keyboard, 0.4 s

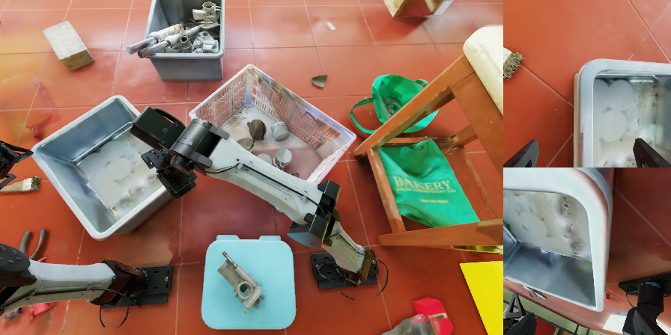R -205 516 173, -55 83 -4, 59 36 -72, 80. L -588 528 211, -4 86 52, 64 -38 67, 80. Camera 709, 4 93 37, 100 -4 0

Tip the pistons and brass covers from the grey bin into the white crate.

L> r3 w1 i1 x1
